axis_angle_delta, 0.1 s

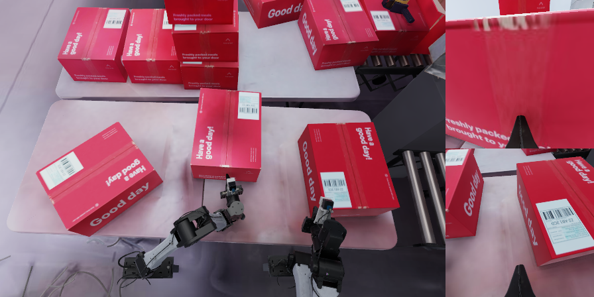R 182 -345 287, 82 -16 -55, -20 -98 -1, 0. L 378 -34 93, 98 21 0, 21 -98 -2, 0. Camera -17 0 1248, 42 -1 -91, -1 -100 1

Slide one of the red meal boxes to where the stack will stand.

right position: 0.0 0.0 0.0
left position: -0.4 -2.4 0.0; rotation: 0.01 -0.03 -1.00 3.3
